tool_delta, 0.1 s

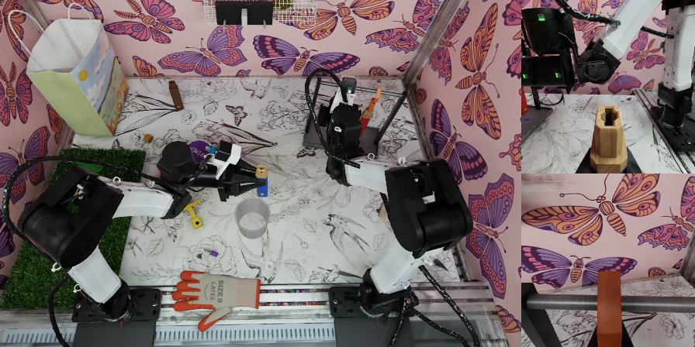R 218 649 587, 15 11 98, 99 1 -16, 10. L 11 640 334, 100 -4 -7, -7 -6 -100, 20. Camera 849, 1 88 48, 100 -2 0

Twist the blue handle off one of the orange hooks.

R499519508496499499490 L500500500500500500497
